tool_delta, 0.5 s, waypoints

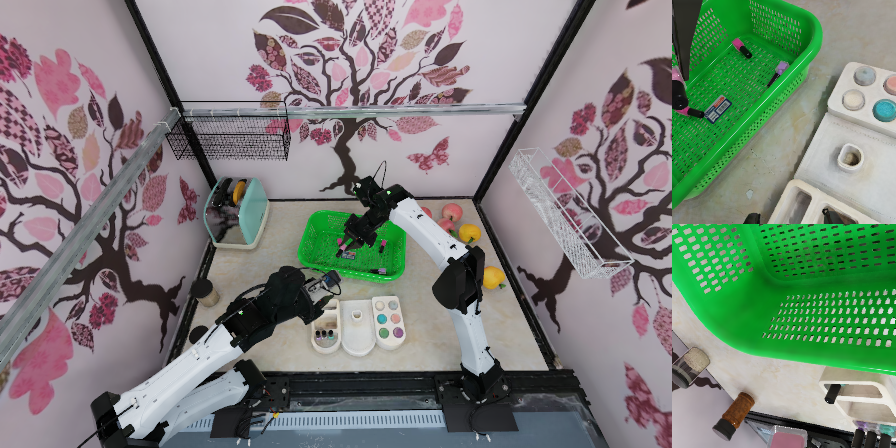R 22 689 495, -56 82 -6, 75 48 -45, 17. L -33 662 324, 59 60 54, 51 24 -83, 29. Camera 887, -1 76 64, 100 1 0

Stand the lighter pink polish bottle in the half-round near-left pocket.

R444526486499468533485 L519462520531552489501
